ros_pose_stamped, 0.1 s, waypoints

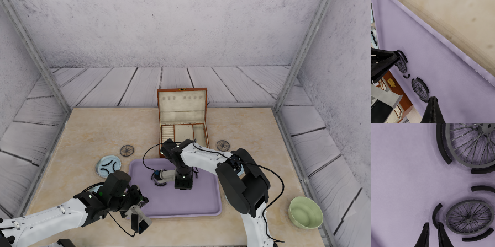R 277 -59 29, -1 -1 -100, 100 -7 -1, 13. L 204 86 63, 33 -56 -76, -37 66 -65, 0. Camera -120 -51 869, 66 -2 -75, -1 -100 1
right_pose: {position: {x: 0.2774, y: -0.0589, z: 0.0295}, orientation: {x: 0.732, y: 0.681, z: -0.010, w: 0.001}}
right_gripper: {position: 0.0128}
left_pose: {position: {x: 0.2038, y: 0.0860, z: 0.0635}, orientation: {x: -0.240, y: 0.906, z: -0.335, w: 0.092}}
left_gripper: {position: 0.0000}

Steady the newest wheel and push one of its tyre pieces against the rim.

right_pose: {position: {x: 0.2877, y: -0.0648, z: 0.0534}, orientation: {x: 0.793, y: 0.606, z: 0.047, w: -0.042}}
right_gripper: {position: 0.0108}
left_pose: {position: {x: 0.2040, y: 0.0859, z: 0.0640}, orientation: {x: -0.244, y: 0.906, z: -0.334, w: 0.093}}
